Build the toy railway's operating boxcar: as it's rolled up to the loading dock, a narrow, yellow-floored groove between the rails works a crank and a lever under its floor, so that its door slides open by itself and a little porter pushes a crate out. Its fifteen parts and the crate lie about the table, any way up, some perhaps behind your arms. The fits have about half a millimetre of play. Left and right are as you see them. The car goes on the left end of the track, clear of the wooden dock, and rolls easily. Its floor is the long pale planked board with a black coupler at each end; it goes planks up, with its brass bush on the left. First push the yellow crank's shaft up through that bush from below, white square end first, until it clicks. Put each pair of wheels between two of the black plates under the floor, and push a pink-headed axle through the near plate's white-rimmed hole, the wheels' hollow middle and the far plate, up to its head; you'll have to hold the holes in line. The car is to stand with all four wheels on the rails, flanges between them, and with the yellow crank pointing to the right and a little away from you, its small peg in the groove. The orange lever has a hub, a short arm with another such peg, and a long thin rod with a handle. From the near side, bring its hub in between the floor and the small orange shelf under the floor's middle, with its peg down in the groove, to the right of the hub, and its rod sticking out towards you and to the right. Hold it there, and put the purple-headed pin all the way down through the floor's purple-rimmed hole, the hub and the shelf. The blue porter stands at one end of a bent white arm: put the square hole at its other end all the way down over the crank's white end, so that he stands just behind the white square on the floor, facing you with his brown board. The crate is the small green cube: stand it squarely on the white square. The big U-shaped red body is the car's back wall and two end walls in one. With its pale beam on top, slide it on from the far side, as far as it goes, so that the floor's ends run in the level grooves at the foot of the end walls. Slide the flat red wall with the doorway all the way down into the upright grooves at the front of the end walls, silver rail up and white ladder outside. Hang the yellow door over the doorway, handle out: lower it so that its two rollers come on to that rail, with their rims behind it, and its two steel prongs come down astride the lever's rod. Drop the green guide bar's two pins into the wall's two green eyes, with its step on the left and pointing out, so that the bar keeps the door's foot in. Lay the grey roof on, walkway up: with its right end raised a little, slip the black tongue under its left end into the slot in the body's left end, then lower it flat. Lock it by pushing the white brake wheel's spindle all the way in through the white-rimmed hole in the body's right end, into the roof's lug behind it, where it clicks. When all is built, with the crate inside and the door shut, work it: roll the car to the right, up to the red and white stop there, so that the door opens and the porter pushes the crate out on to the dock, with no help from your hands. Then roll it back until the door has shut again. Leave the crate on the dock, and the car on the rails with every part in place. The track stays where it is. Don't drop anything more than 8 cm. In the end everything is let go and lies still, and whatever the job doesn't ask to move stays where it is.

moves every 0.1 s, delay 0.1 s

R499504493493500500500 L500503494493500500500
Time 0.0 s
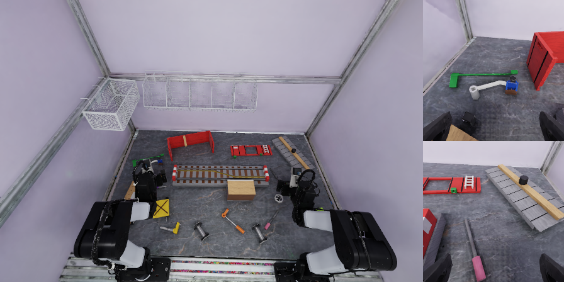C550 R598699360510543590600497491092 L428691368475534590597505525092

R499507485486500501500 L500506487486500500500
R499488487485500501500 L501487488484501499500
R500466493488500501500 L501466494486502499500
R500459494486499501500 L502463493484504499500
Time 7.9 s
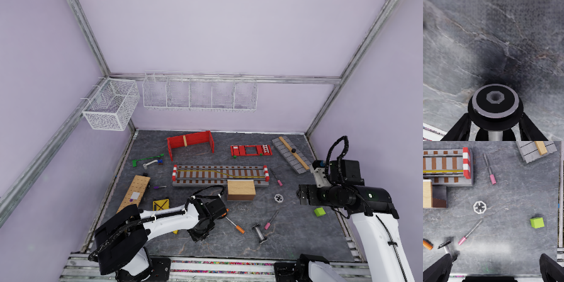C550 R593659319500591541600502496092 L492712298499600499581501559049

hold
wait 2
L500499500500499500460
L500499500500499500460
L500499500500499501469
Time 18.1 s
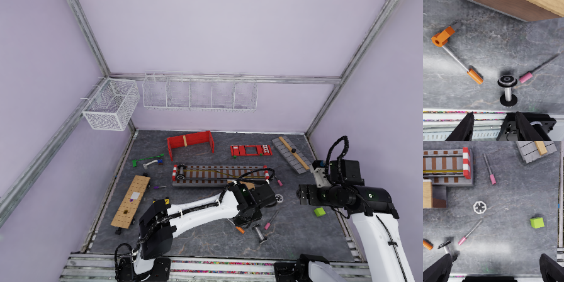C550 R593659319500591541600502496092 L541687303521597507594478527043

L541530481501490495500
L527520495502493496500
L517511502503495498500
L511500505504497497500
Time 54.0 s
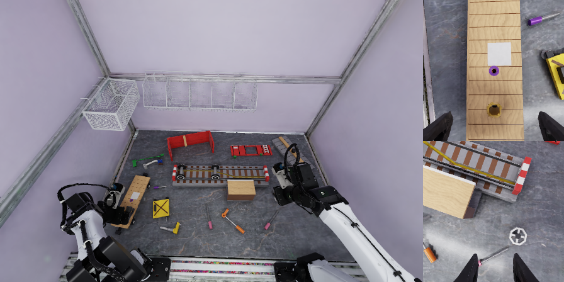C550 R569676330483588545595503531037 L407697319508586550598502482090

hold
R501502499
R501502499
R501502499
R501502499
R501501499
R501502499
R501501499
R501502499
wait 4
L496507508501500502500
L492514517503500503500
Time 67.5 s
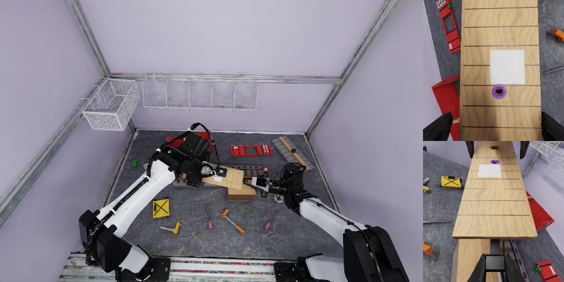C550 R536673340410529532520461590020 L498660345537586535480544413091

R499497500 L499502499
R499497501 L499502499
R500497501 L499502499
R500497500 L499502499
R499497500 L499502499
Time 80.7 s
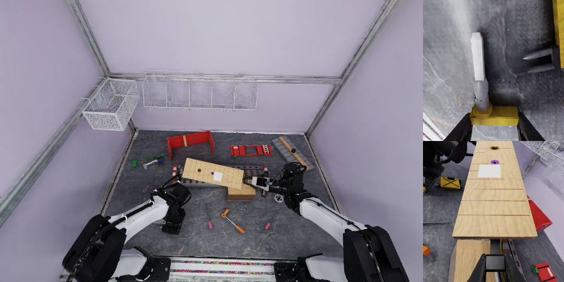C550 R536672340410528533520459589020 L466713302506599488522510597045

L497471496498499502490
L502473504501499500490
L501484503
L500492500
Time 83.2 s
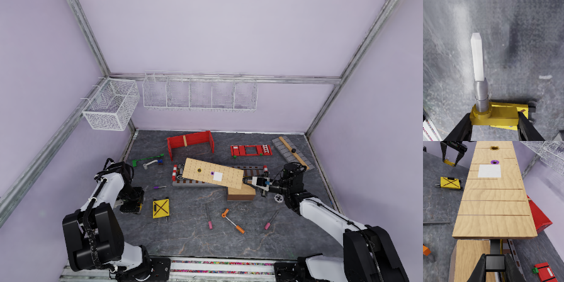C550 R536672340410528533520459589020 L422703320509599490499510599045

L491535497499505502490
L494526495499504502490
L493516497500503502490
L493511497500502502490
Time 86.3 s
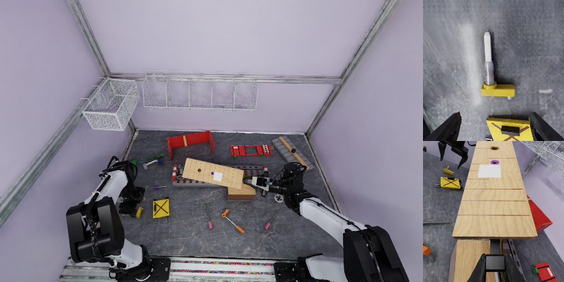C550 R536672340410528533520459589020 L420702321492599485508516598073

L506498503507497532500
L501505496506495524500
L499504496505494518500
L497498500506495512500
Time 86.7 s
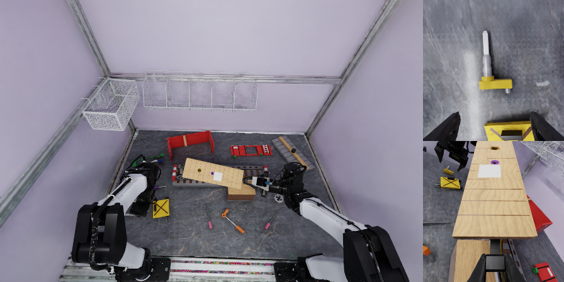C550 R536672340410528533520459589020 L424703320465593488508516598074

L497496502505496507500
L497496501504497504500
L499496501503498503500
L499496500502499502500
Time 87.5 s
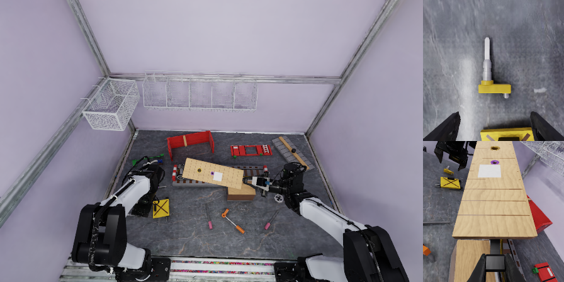C550 R536672340410528533520459589020 L423703321458590491503511599074

hold
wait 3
L496509503502500500500
L493519508504500500500
L490525508504500500500
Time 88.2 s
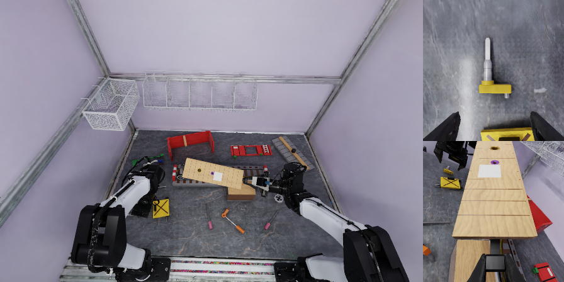C550 R536672340410528533520459589020 L423704320458590492503511599074

L487527507
L488524503500501500500
L490521498497501500500
L493513501
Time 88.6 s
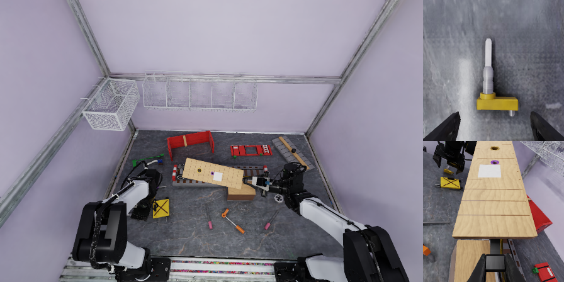C550 R536672340410528533520459589020 L420711319458590491502510599074

L495508502
L497505504
L497504503
L497504503
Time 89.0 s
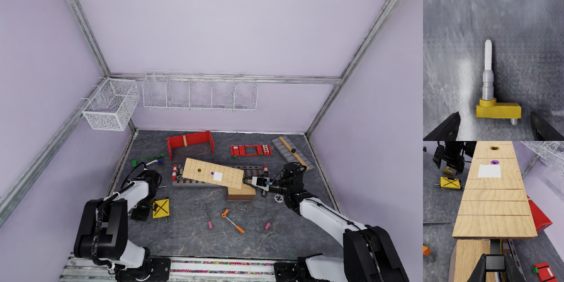C550 R536672340410528533520459589020 L419712319458590491502511599074

L497504502
L498504502
L499502502
hold
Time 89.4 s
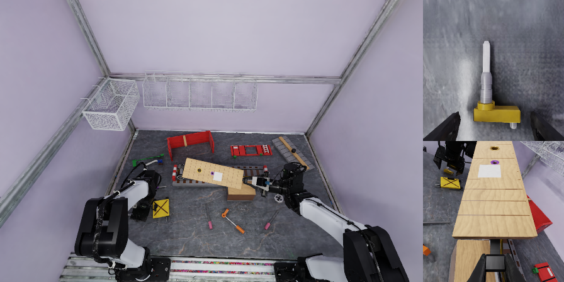C550 R536672340410528533520459589020 L419713319458590490503512599074

hold
hold
hold
L500500500500500500460
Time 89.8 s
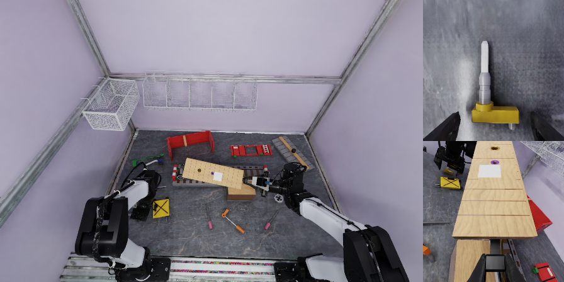C550 R536672340410528533520459589020 L418713320458590490503512599074

L500500500501500500460
L500500500500500500460
L500500500500500500460
L500500500500500500460
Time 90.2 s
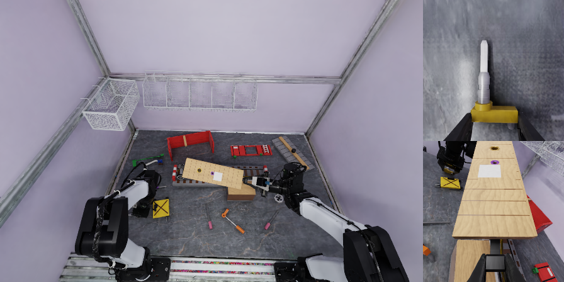C550 R536672340410528533520459589020 L418713320458590491503512599045

L500500500500500500460
L501487495498500500490
L501474491496500500490
L501470496498500500490
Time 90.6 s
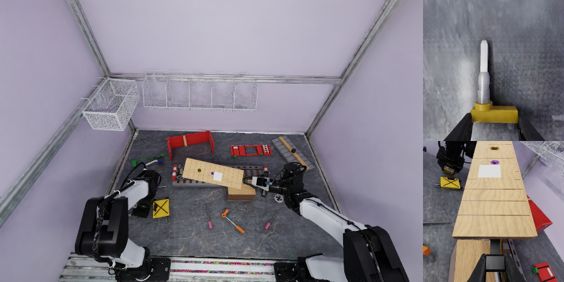C550 R536672340410528533520459589020 L418713319458590489503513599045

L500469505503500500490
L500480504
L501488500
L501492499
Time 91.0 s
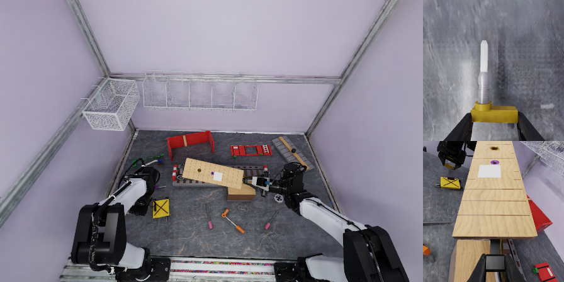C550 R536672340410528533520459589020 L418706320458590490503512599045

L500493501
L500493502
L500493502
L500493503
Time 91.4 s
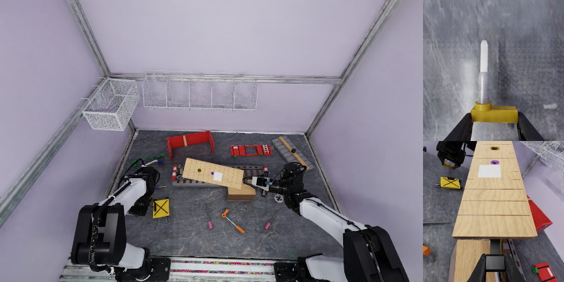C550 R536672340410528533520459589020 L418706319458590490503513599045

L500495502
L500498501
hold
hold
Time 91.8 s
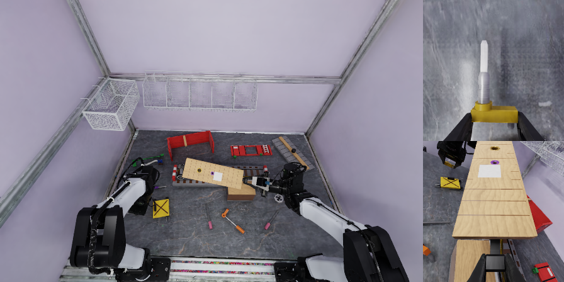C550 R536672340410528533520459589020 L418704320458590491503512599045

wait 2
L504489505499505498490
L508477509499511496490
L514455525505522494490
L520440536509531492490
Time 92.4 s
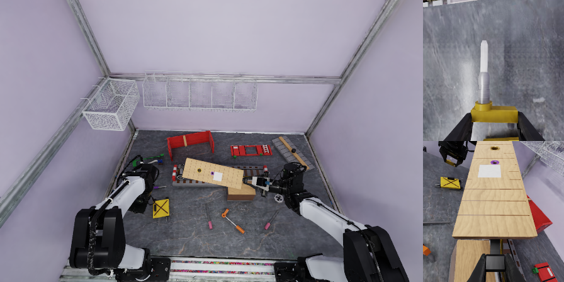C550 R536672340410528533520459589020 L419700322458591494508511599045

L525430542513541493490
L529429544514547495490
R505500514500509497490 L532434540514550500490
R511500527500519493490 L534436541515552503490
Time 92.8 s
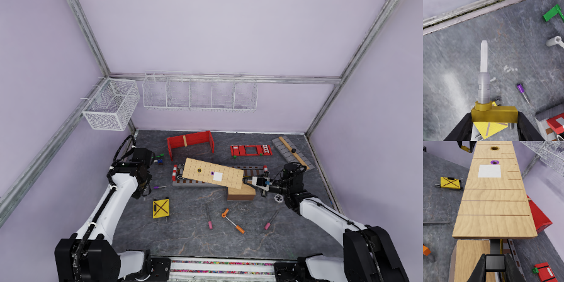C550 R536673340410528533520459589020 L425673337467590527548491587045

R517488543496531495490 L535440541517552507490
R522474553493540498490 L535439544521551510490
R518452549488541509490 L537439546525550514490
R513436542485541518490 L538437549528549516490
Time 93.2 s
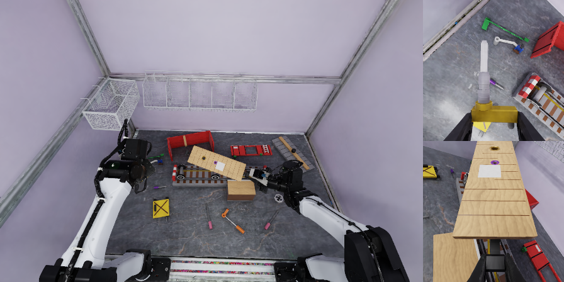C550 R540672350422535551539464585020 L433658344478584550580486559045

R504428528482534529490 L539436550531547520490
R498426518481529536490 L539434551534546522490
R491428508479521542490 L541433550537543525490
R486428502479516546490 L541434548539541527490
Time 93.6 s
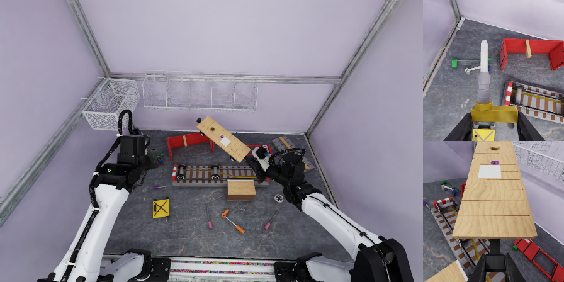C550 R538655357431530566567492573020 L442643355492567574598493517045

R480426496481509548490 L542439544540538529490
R476422492485504551490 L542443540541535531490
R470420485490497553490 L542446535544532533490
R466417480495492555490 L542445530547529533490
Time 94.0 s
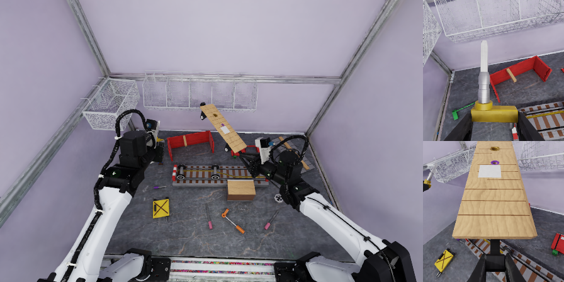C550 R529643355426518565566540564020 L451632366506542591597520485045

R467437475501489549490 L540450522549526534490
R470464473504487542490 L539452514551523534490
R479496473506490530490 L537465505548520533490
R487511474508493522490 L535476497545517532490
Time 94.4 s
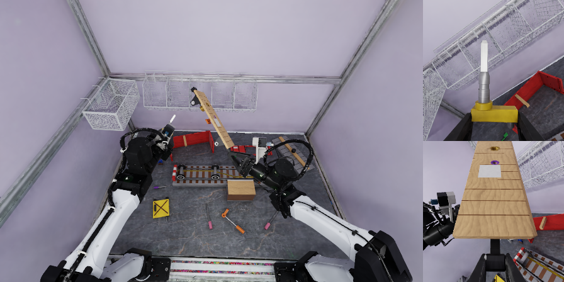C550 R515633347416490554535566566020 L459629372519514597580555476045

R497509477511498515490 L531488493537514528490
R503502480515501512490 L526496490531512524490
R506491487515503510490 L521494490524509517490
R507487492514504508490 L518493491518508512490
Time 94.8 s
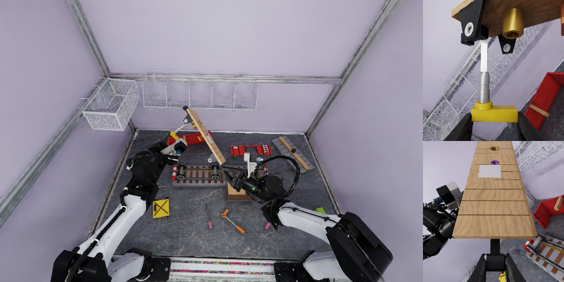C550 R510647340413486547524571566020 L465634372529498596559579484045

R508482496512505507490 L515486493514507506490
R508481498511506507490 L513485494512507503490
R507482499510506506490 L513487495510506501490
R507484500509506505490 L512490496508506500490
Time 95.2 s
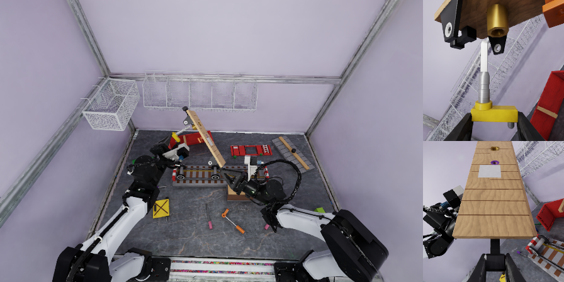C550 R509647338413482545522569569020 L466634371531492595552585490045

R508486502508506505490 L511491496507506500490
R508487502508506504490 L511492496507506499490
R507487502507506504490 L510492496506505499490
R506488502506505503490 L507491497506503499490
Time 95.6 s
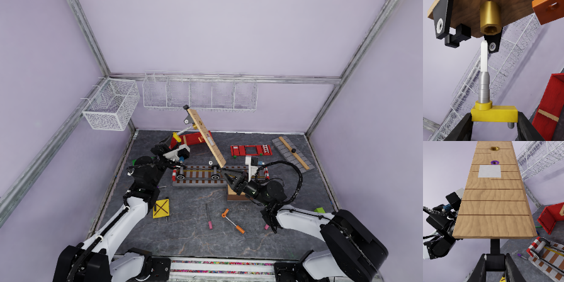C550 R510646338414480546522567571020 L467634370534491594552585490045

R504490501505503503490 L504490498505502499490
R502494500503501502490 L501492499504500499490
R501497499 L499497500
hold
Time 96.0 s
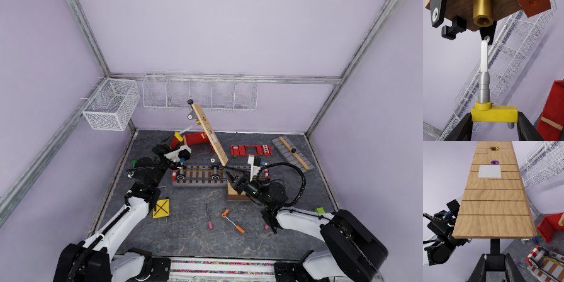C550 R511643339416474548523564574020 L469631369536486592552585493045

R499503500 L499502501
R499504500 L499503501
R499503501 L499502501
R499503500 L499502501
R499503500 L499502500
R499503500 L499502500
R499503500
R499503500
R499503500
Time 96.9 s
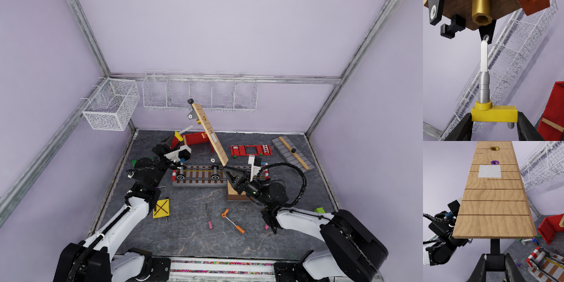C550 R511642339416474548523563574020 L469631369536485592552585493045

R499502501
hold
hold
hold
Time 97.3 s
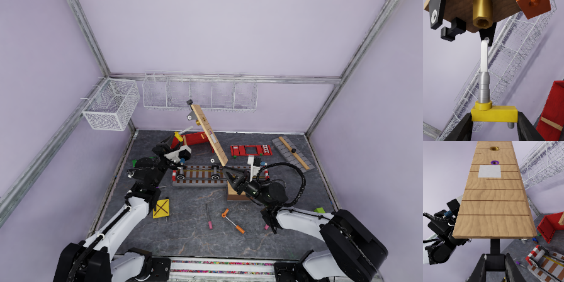C550 R511643339416475548523564573020 L469632369536486592552585492045

hold
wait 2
L503497502499498499490
L507497504498496499490
L510493503499497498490
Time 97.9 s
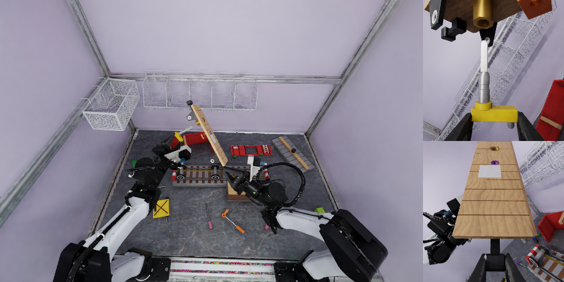C550 R511644339416476548523564573020 L470632369536487593552585492045

L510488503
L504485504502498498490
L501485504
L500488504
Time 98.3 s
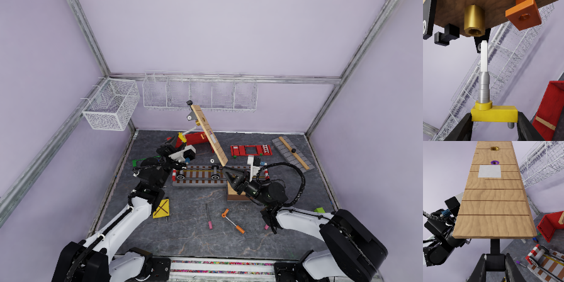C550 R511644339416476548523564573020 L473632369534489593553585491045

L501489503
L501489503
L501489503
L502490502
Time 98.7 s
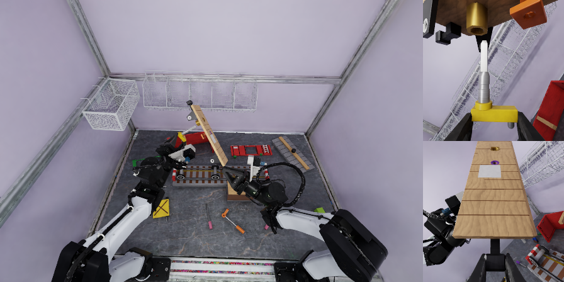C550 R511644339416476548523564573020 L472632370533488594553584492045

L501494501
L501497501
hold
hold
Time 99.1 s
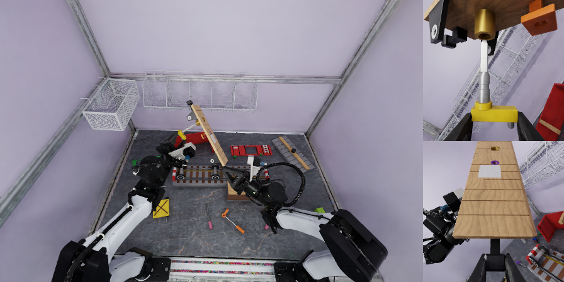C550 R511644339416476548523564573020 L473630370533487593554584493045

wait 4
L502499500
L504498501
L505497501
L505496502
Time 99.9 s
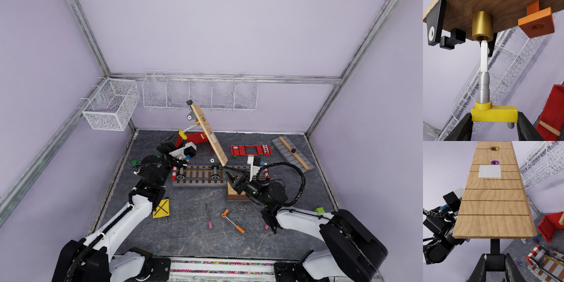C550 R511643339416475548523564573020 L474629370534487593554584492045

L505496502
L505498502
L505499502
L504500502
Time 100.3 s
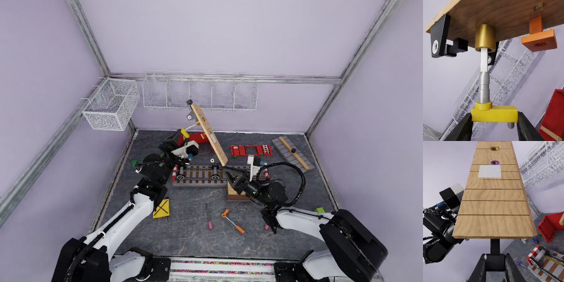C550 R511643339416475548523564573020 L476627370534485593554584493045

L504499502
L505499502
L503500502
L501502501
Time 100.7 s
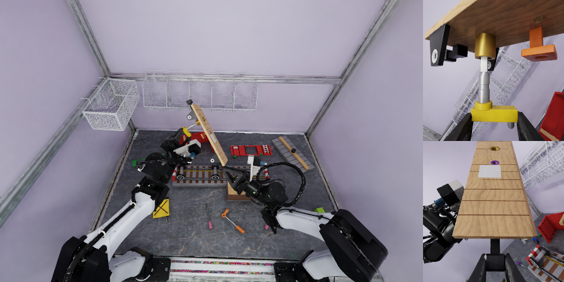C550 R511643339416475548523564573020 L478626371534485593555583493045

L499503501
L499503501
L499503501
L499503501
L499503501
